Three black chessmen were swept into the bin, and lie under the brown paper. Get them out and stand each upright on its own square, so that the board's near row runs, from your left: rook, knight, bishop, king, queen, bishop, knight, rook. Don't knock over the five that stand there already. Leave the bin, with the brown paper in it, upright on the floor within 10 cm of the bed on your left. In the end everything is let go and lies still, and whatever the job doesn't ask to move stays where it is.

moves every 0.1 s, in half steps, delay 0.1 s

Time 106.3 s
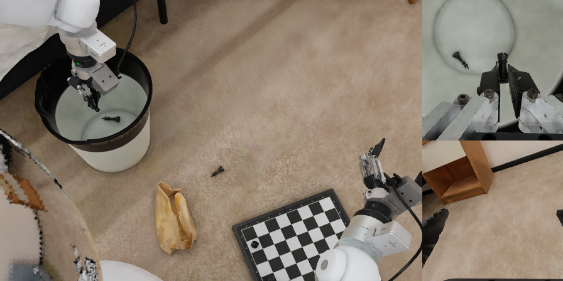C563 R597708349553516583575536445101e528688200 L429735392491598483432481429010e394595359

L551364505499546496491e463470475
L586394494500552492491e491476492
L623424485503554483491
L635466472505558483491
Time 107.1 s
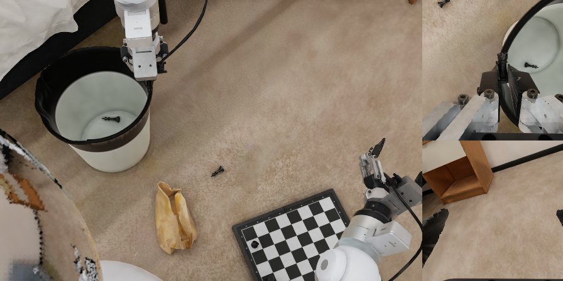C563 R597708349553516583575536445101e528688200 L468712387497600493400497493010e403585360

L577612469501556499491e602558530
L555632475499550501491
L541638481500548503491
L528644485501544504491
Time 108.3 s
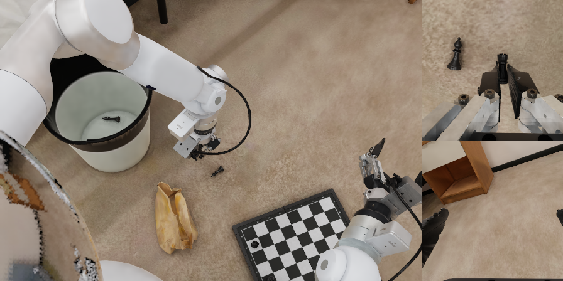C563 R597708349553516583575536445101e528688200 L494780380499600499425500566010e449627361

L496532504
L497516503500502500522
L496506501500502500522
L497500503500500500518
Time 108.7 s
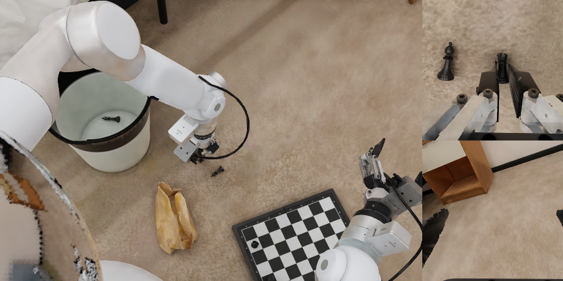C563 R597708349553516583575536445101e528688200 L493785380499600499426500567017e451632359

L497500503500500500507
hold
L497500503
L496500501
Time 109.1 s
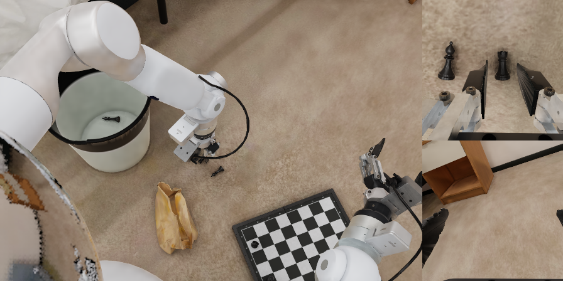C563 R597708349553516583575536445101e528688200 L493785380499600499426500567030e451632359

hold
hold
hold
hold
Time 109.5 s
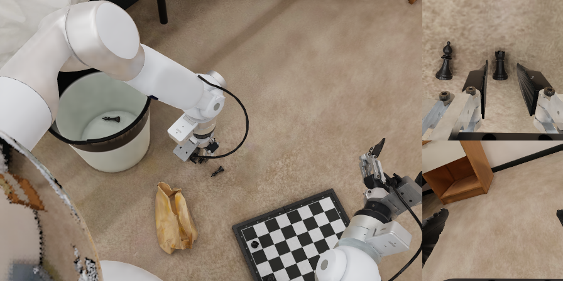C563 R597708349553516583575536445101e528688200 L493785380499600499426500567030e451632359

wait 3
L501484501503500500500
L501466501
L499424501504504499500
L496392504506508500500
L486368506506522497500
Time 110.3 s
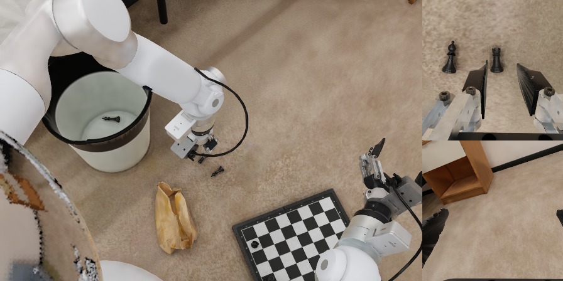C563 R597708349553516583575536445101e528688200 L491776380498600502427497568030e447623362

L479360507506534494500
L465358508506550494500
L462360508508562494500
L459362508508566494500
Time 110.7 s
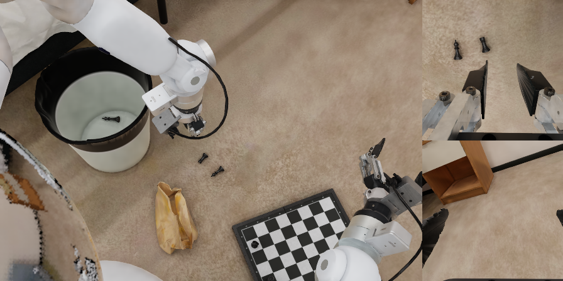C563 R597708349553516583575536445101e528688200 L486750383502600508451494587030e433600366

L456362505508568497500
L445368511510560498500e420382464
L437374514510552498500e423384453
L408394525506534506500
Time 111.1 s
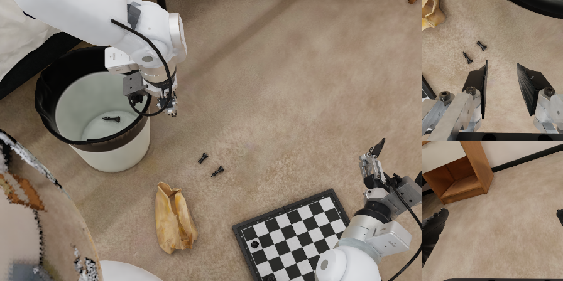C563 R597708349553516583575536445101e528688200 L476724384508599511497489599030e416579361

L393410530503514511500
L376440536502504524500e484432462
L368464536499502535500e528440474
L368506544502502535500
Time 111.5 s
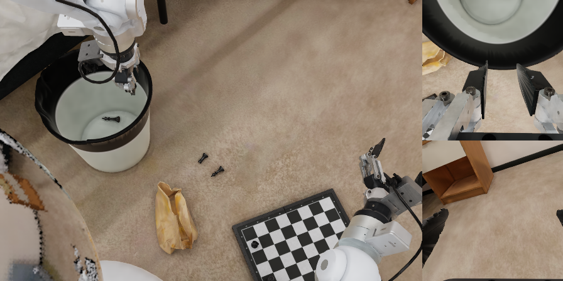C563 R597708349553516583575536445101e528688200 L454710389498599511511489599030e407565354

L376538550505500530500
L406586537505498518500
L438616535507498507500
L468638525506500500500
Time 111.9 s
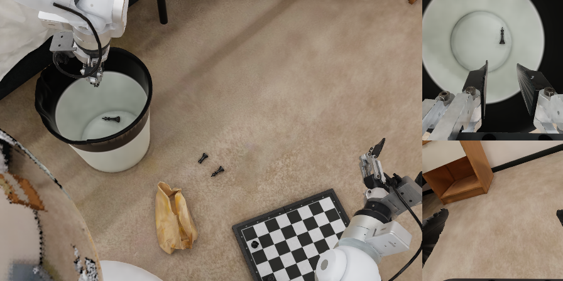C563 R597708349553516583575536445101e528688200 L434719398482597516513487598030e413568357

L482644521504500499500
L490644521503500497500
L490644521503500497500
L490640524503502497500
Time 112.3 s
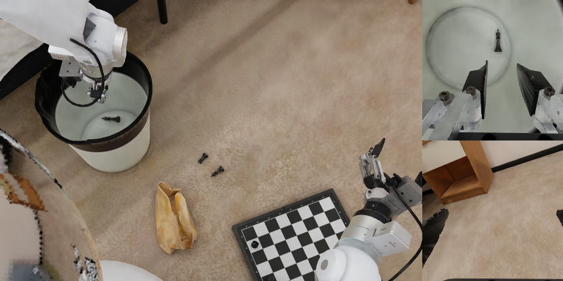C563 R597708349553516583575536445101e528688200 L432746404484597520513482598030e418590364

L492634523503504497500
L490612521504504499500
L492592517503504500500
L497560511
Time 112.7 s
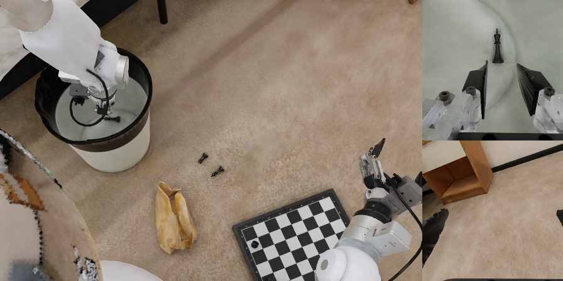C563 R597708349553516583575536445101e528688200 L431770409487597522516480597030e425610367

L500538508501502499500
L503518506
L501506501
L504500501
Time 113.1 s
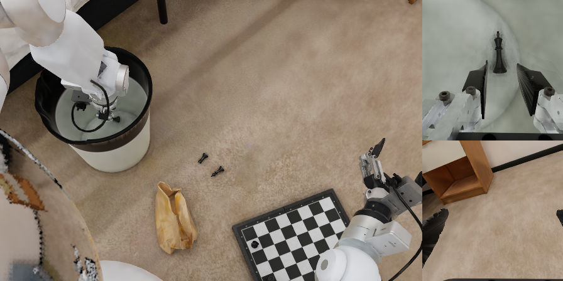C563 R597708349553516583575536445101e528688200 L430777410488597523517479596030e428617366

L504500501
L504500501
L504500501
L504500501
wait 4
L501518501500498500495
L503534503500496500495
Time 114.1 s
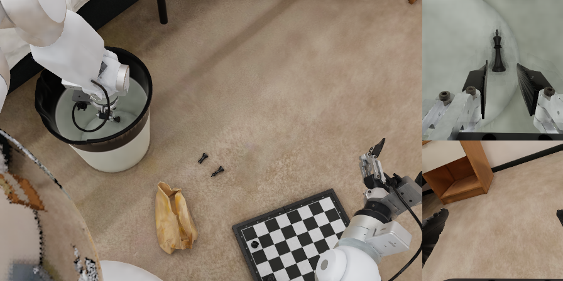C563 R597708349553516583575536445101e528688200 L431777410488597523516479596029e428618366

L499538501500498500495
L494534503
L494524503
L496516501
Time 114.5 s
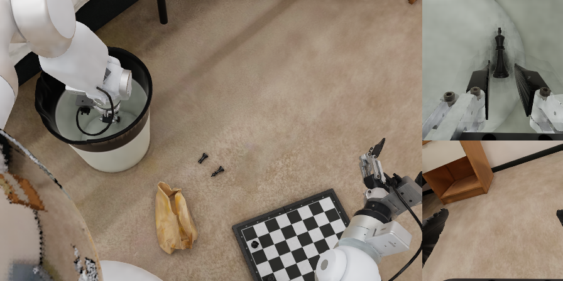C563 R597708349553516583575536445101e528688200 L431783411489597523515479597025e430624365

L499508501499500501488
L497506500499500501488
L500502500500500500478
L499502499500500500484
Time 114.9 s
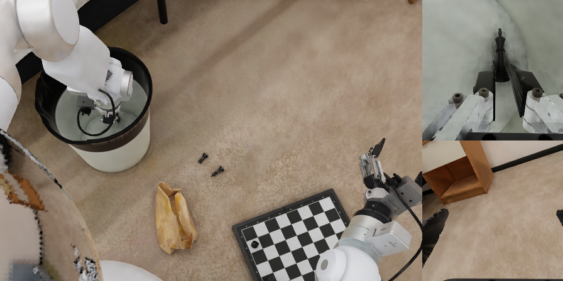C563 R597708349553516583575536445101e528688200 L431785411488597523515479597012e431627364

L499500499500500500492
L499500499500500500493
L499500499500500500493
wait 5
L500486494497500503493
L500470489494502506493
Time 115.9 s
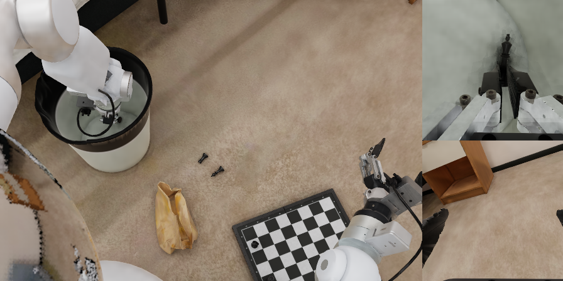C563 R597708349553516583575536445101e528688200 L431785411488597522515479597008e431625364

L503428483489504509493
L504396476485506513493
L511370474483504514493
L512360470482502513493
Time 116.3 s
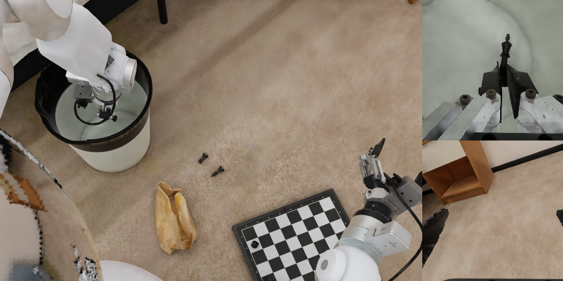C563 R597708349553516583575536445101e528688200 L430771405480597513519491598008e430612366

L512356476487498510493
L508354480489494509493
L508354483492488509493
L507352493494482509493
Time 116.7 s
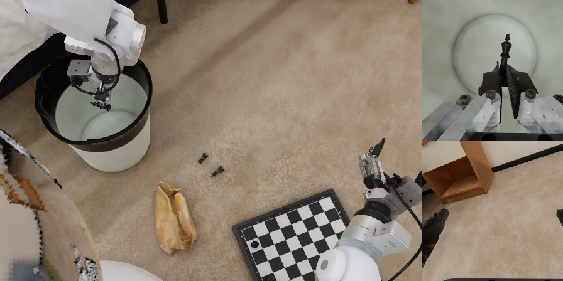C563 R597708349553516583575536445101e528688200 L431743398472596501516503599008e429589365

L521358487497478506493
L532360484500478506493
L567388465497488494493
L596412456497496483493
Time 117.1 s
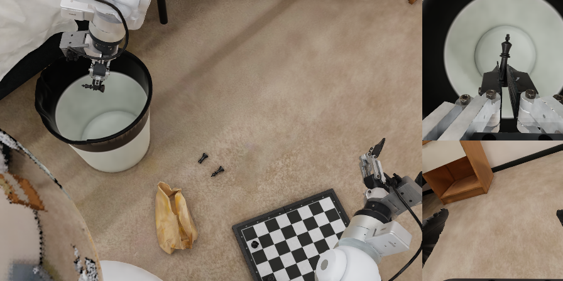C563 R597708349553516583575536445101e528688200 L435717393469595493501507600008e426571360

L617454443497500472493e491452475
L631484443499500463493e493472485
L625516440498502467493
L618534439497502475493
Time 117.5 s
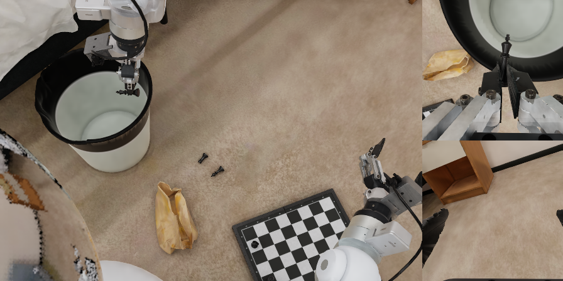C563 R597708349553516583575536445101e528688200 L459710382488599492501509600008e426563356

L611562440498500487493e572536517
L604580442500496497493e613546515
L590600451504494507493
L579610456504490510493
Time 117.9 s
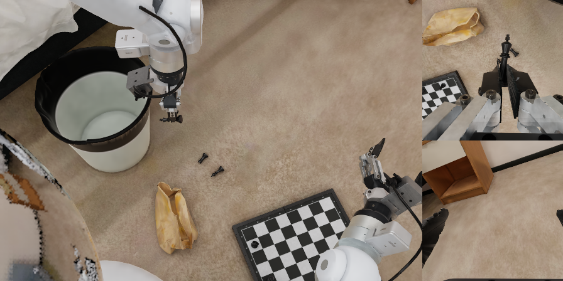C563 R597708349553516583575536445101e528688200 L481722372497600492498508600008e438571358

L570620457504486510493
L567624462507482510493e620600488
L567624462507480510493e618606476
L569624466509482508493
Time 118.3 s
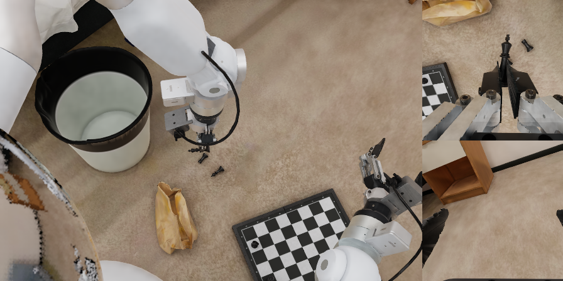C563 R597708349553516583575536445101e528688200 L495744364492600495484503599008e459589358

L566626466507480507493
L563626464504478507493
L546616472500480506493
L532606484497482503493
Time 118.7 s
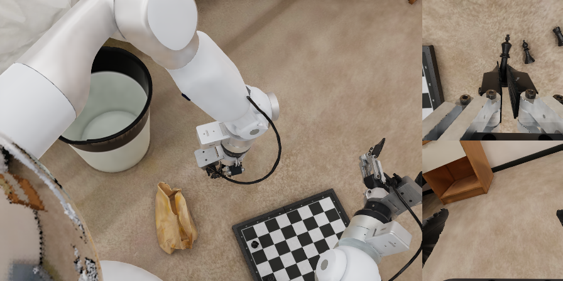C563 R597708349553516583575536445101e528688200 L508767358488599498469498595008e474612352

L514582494497488503493
L506564497497494503493
L504542499e496554485
L503530503e493538490
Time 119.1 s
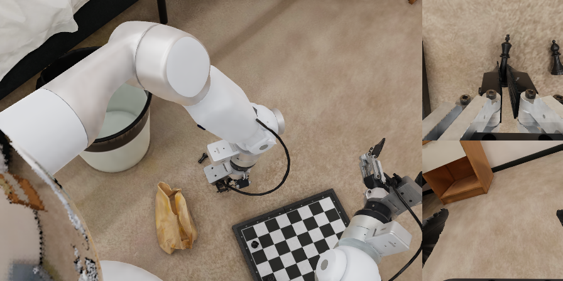C563 R597708349553516583575536445101e528688200 L510782356486599495463500593008e478629347

L504516499500498500523
L501506501500500500523
L503500500500500500519
L504500501500500500508
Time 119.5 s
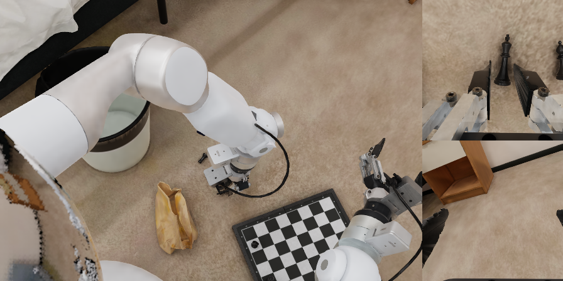C563 R597708349553516583575536445101e528688200 L510785356486599494462500593025e477633346

hold
hold
hold
hold
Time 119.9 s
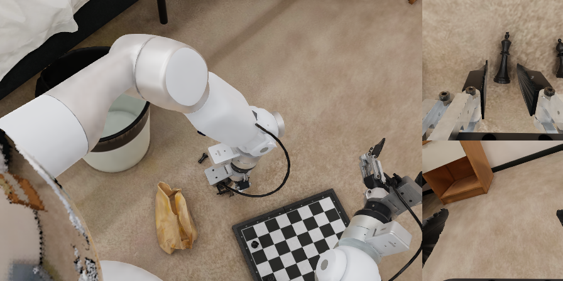C563 R597708349553516583575536445101e528688200 L511785356486599495462500593030e477633346

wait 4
L500486500503492497500
L500474500504482496500
L499438499503462491500
L499412501505444489500
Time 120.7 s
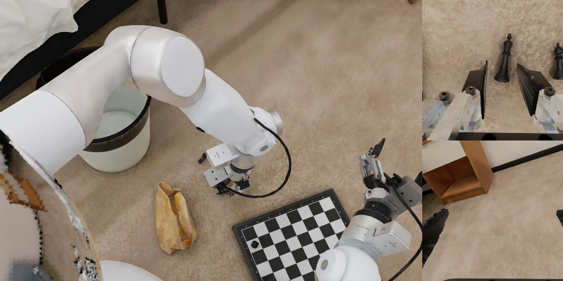C563 R597708349553516583575536445101e528688200 L511782356488599495453499588030e474628349

L476400496507434490500
L456404482506430494500e400420559
L425436469503426497508e388452550
L410462463501422496508
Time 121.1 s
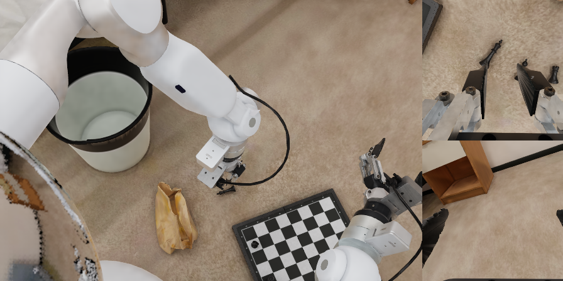C563 R597708349553516583575536445101e528688200 L504765356496600498417498555031e459614360

L402494460501424499507
L408512463501428499500
L426522467499442499500
L437526473499452499500e429534504
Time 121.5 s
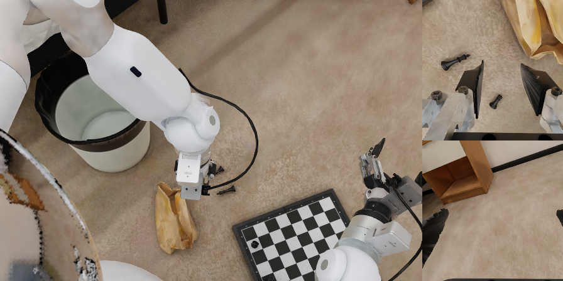C563 R597708349553516583575536445101e528688200 L488764350499600499400499506038e440613365

L462518485500468500500e451528502
L474514483497480500500
L490506493500490500500
L494502497
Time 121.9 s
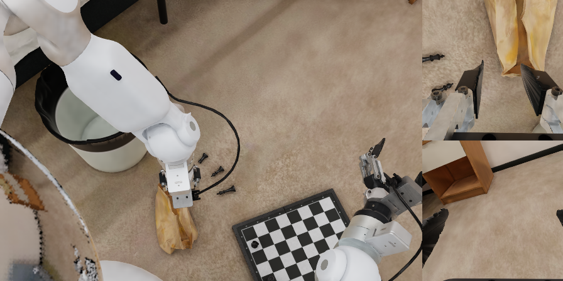C563 R597708349553516583575536445101e528688200 L481768347500600499401500486038e431618366

L497498497
L497498497
hold
hold
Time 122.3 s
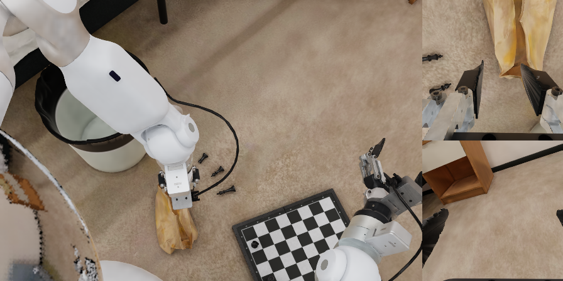C563 R597708349553516583575536445101e528688200 L481768347500600499401500485038e431618366

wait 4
L499510496500496500500
L497520489500490500500
L497534489500494500500
L497540492
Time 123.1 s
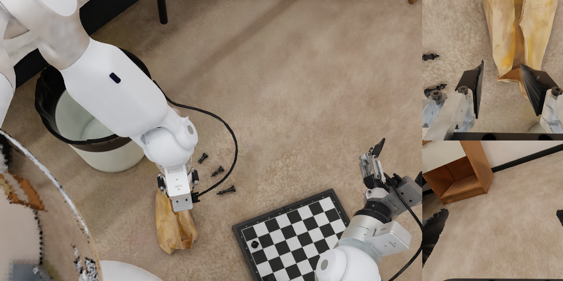C563 R597708349553516583575536445101e528688200 L480770346500600499402500481038e431620365

L499538496
L500532497
L501530499
L501530499
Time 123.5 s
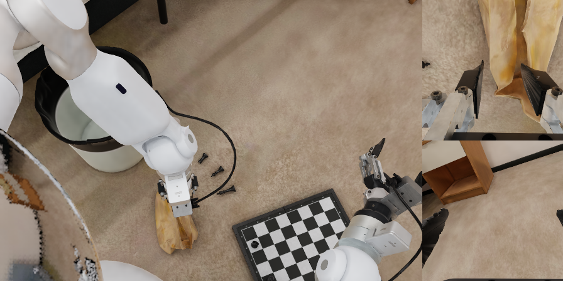C563 R597708349553516583575536445101e528688200 L480776345500600499402500481038e433625364

L500526497
L501522496
L503514497499500499462
L501506499499500499462
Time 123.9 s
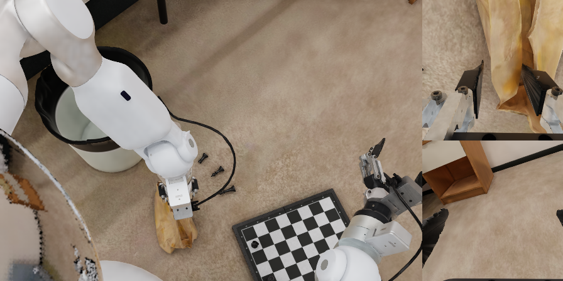C563 R597708349553516583575536445101e528688200 L480781345500600499402500481034e434628363

L501502499500500500471
L501502499500500500476
L501502499500500500476
L501502499500500500476
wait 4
L500484500
L500466500
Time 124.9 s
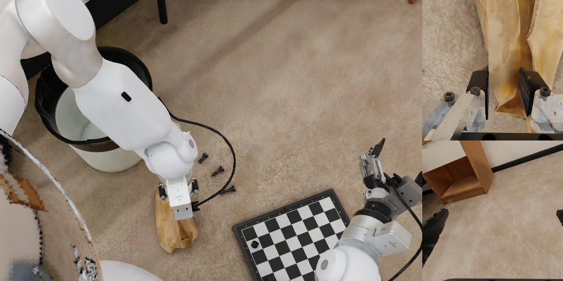C563 R597708349553516583575536445101e528688200 L480781345500600499402500481025e434627364

L501420501
L501386504
L504362507
L504354507e421414507
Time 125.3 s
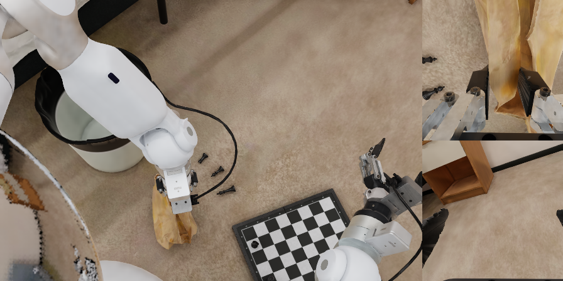C563 R597708349553516583575536445101e528688200 L479765345499600499402499480025e428617366

L497352511e407420499
L499352513
L495352520
L493352524
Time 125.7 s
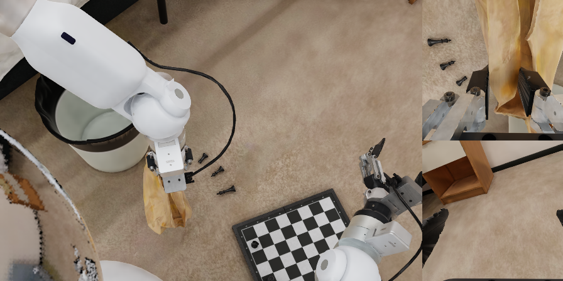C563 R597708349553516583575536445101e528688200 L477737346498600498402498480025e411602365

L479358539
L471366550e378482454
L453388574e373508444
L446406590501498493490
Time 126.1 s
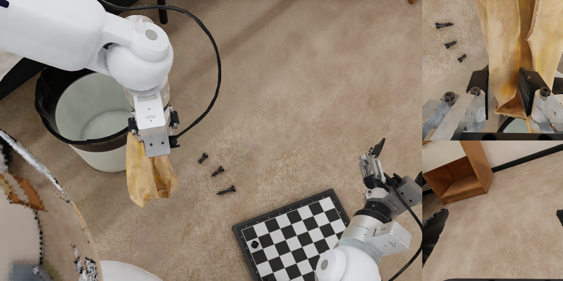C563 R597708349553516583575536445101e528688200 L470711354498600498402497482025e391595358

L432438607501496496490
L427460619503496494490
L418482621
L414492623501494499490
